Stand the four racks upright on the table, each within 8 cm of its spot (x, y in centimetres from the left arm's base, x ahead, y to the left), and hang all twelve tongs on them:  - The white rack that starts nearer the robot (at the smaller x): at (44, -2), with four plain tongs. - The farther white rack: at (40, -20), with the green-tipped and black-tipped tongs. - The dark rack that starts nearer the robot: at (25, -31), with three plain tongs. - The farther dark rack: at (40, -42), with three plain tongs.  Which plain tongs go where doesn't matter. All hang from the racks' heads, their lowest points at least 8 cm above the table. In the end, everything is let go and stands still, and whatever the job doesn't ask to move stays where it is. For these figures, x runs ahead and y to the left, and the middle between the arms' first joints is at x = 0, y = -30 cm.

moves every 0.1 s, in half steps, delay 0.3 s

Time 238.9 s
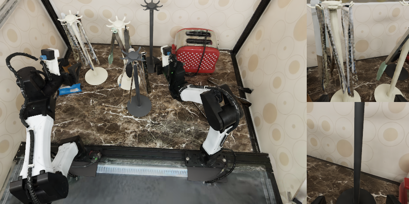C561 R511663407465503593593497535068 L420638370528513595596503472073

R484490523509494508500
R486490524508494506500
R487494520506496505500
R489496520506496505500
R491496518506496505500
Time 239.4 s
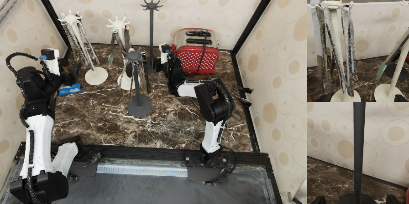C561 R509666414462502592592499538068 L420638370528513595596503472073

R489498520506496505500
R492496517506496505500
R491494511506498505500
R492492507505498504500
R493490505505498504500
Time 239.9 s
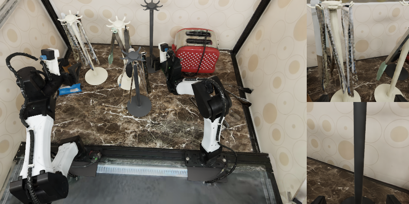C561 R508667417460501592592499540068 L420638370528513595596503472073

R495490503505498504500
R495492503505498504500
R495492503
R495494503
R496494502
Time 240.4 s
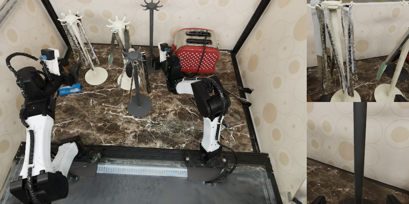C561 R508667418460501592592499540068 L420638370528513595596503472073

R497496500
hold
hold
hold
hold
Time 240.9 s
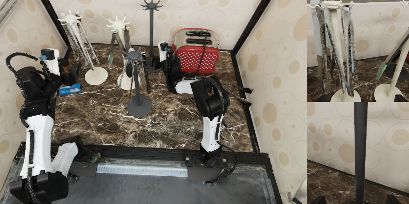C561 R507666418459498591591500541068 L420638370528513595596503472073

hold
R495502519500500500494
R489500540500500500494
R482502557498500499484
R484508561497500497487
R490516551493500497494
R492522542491500495492
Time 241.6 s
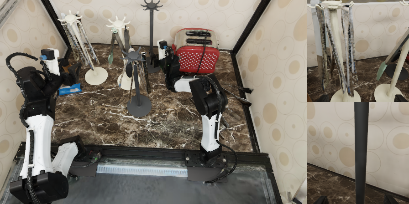C561 R505665422459496591591500541060 L420638370528513595596503472073

R492524535491500495493
R491522531491500495500
R494522521493500497500
R497520516493502497493
R497520516493502497493
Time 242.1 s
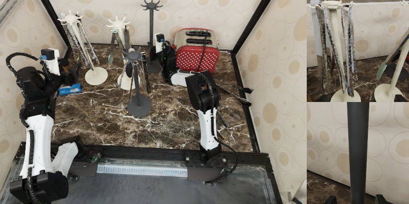C561 R502664431459494591591500541044 L420638370528513595596503472073

R496518517493502497500
R497516520493502497500
R496518517493502497500
R499520514493502497500
R501520508493502497500
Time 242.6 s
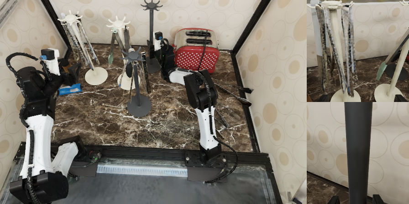C561 R500664436459495591591500541038 L420638370528513595596503472073

R503520505493502497500
R502518504494502498500
R503516503494502498500
R503516503
R503514503
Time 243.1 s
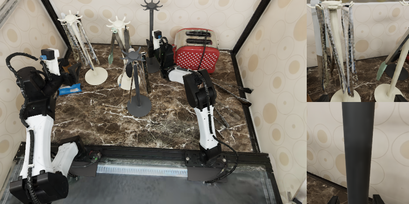C561 R500665437459496591591500541038 L420638370528513595596503472073

R503510503
R502506501
hold
hold
hold
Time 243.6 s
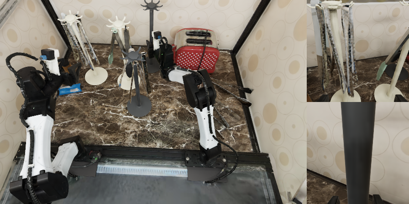C561 R500667438459499591591500541038 L420638370528513595596503472073

hold
R505498497502500501491
R506498492502500501491
R506498492500500500467
R506498492501500498471
R505498491501500498483
R505498491501498498483
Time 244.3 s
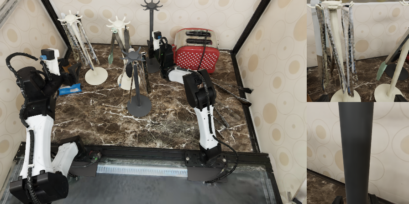C561 R500667438459499591591500541024 L420638370528513595596503472073

R505498491501498498482
R505470491510498503490
R506444489516500505490
R506418489522500510490
R507392488530500514490
R508368486528500513490
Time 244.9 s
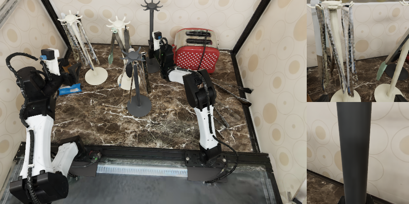C561 R500667437459498591591500541019 L420638370528513595596503472073

R507346485528500513490
R507346485528500513490
R507348485531500512490
R506348487533500514490
R507348488534500515490
R507348488534500515490
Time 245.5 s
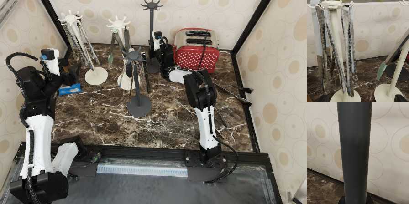C561 R500667437459500591591500541019 L420638370528513595596503472073

R506348487534500515490
R507352488534500515490
R510332472534500515490
R513334459530500514490
R522382438521502509490
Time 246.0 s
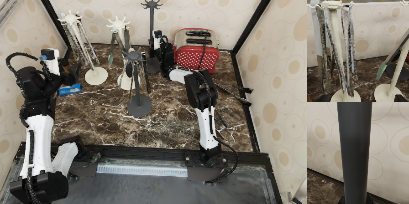C561 R501664437459499591591500541019 L420638370528513595596503472073

R527444424509504505490
R529508426
R528556433491504498490
R524572435488504498490
R524564432490504500490
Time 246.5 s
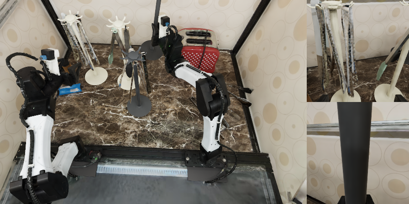C561 R506634427461481590592500540019 L420638370528513595596503472073

R531528427
R536496424505504507490
R541480423509504508490
R551494433511504509490
R560520445509504505490
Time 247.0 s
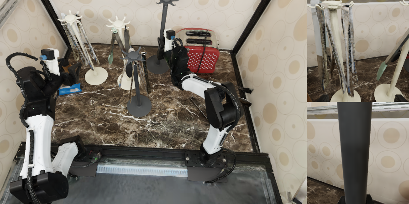C561 R513643413463491593593501537019 L420638370528513595596503472073

R558544460504504501490
R548574482
R529590495501502496490
R507586498
R493584502
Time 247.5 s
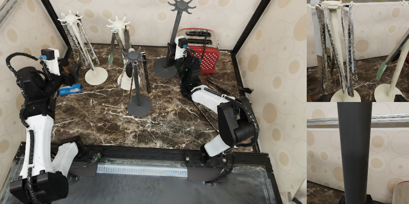C561 R525640401468485594595501533019 L420638370528513595596503472073

R487578503
R489570501
R490574500494496498490
R493578499489496494490
R493584499485496493490
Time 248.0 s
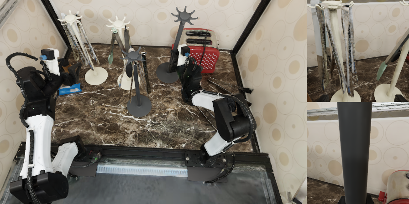C561 R528649401469485594595501531019 L420638370528513595596503472073

R492580501485496493490
R492584501482496493490
R493586499482496493490
R493592499481496492490
R493596499479496491490
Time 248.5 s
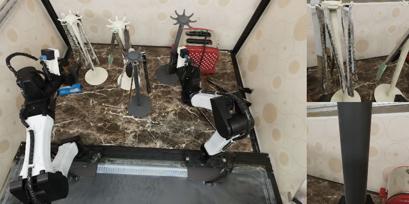C561 R528653401469486594595501531019 L420638370528513595596503472073

R494598501476498491490
R494596501476498491490
R494594501478498492490
R494588498481498492490
R496584499482498493490
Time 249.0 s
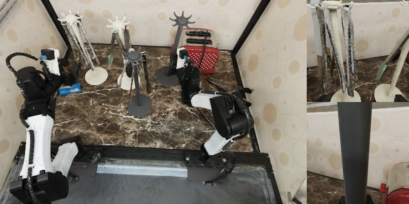C561 R527655401469489594595501532019 L420638370528513595596503472073

R496580499484498495490
R496578499484498495490
R494576498485498493490
R494576498485498493490
R496566499487498494490
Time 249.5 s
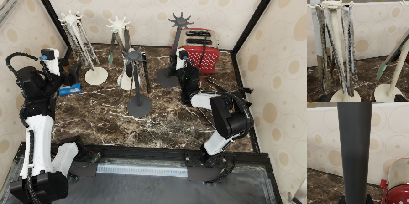C561 R527657401468492594595501532019 L420638370528513595596503472073

R497538497493498497490
R497506497
R497498497
hold
hold
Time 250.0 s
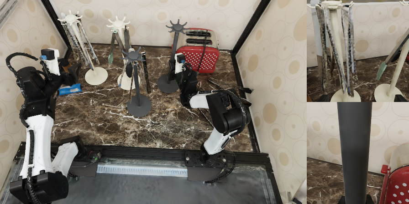C561 R527667401468499595595500532019 L420638370528513595596503472073

hold
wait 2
R500498500502500501528
R500498500502500501528
R502502501500500500523
R500532503487500494500
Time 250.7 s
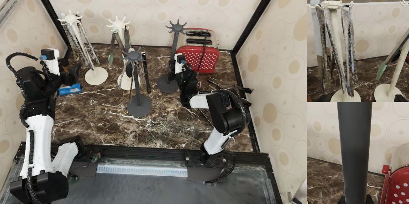C561 R527667400467499595595500533021 L420638370528513595596503472073

R499544504481500492500
R497546503479500494500
R497544503482500493500
R506536479484500495500
R518530455488500496500
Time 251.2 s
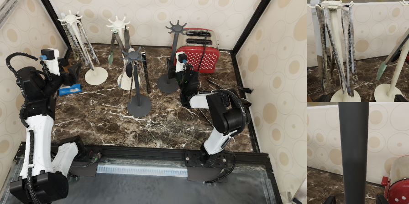C561 R527661400467491594594500533046 L420638370528513595596503472073

R527526432488500496500
R530522424489500494500
R528532446477498487500
R529546467466496478500
R532566479456496472500
